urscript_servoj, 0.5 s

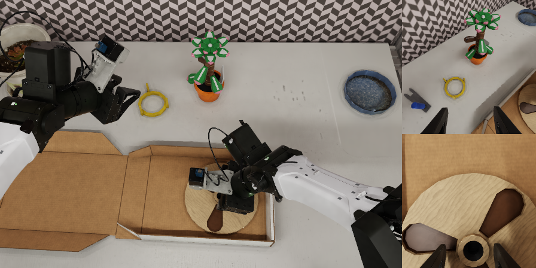R joints 36 101 59 -31 -18 -46, 264 -49 30, 4 41 -91, 100 -9 0, 52. L joints -11 89 75 -26 25 19, 424 153 229, 60 -54 -59, -67 -75 1, 52. Camera -1 -5 851, 46 1 -89, 1 -100 0
servoj([0.6259, 1.7684, 1.0375, -0.5363, -0.3119, -0.8089]) # right
rq_move(113) # right
servoj([-0.1855, 1.5576, 1.3114, -0.4483, 0.4294, 0.3323]) # left
rq_move(113) # left

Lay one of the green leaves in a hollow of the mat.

servoj([0.6260, 1.6903, 1.1773, -0.7691, -0.3085, -0.8100]) # right
rq_move(112) # left
